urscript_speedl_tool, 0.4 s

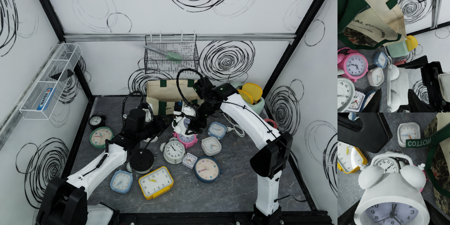R 91 658 474, -47 88 5, 14 2 99, 85. L 2 633 472, 72 33 61, 46 -89 -7, 40. Camera 886, 0 77 64, 100 0 0

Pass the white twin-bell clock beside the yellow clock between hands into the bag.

speedl(in_tool([0.000, 0.000, 0.000, 0.00, 0.00, 0.00]), a=5) # right
rq_move(64) # right
speedl(in_tool([-0.002, 0.003, 0.004, 0.00, 0.00, 0.00]), a=5) # left
rq_move(147) # left
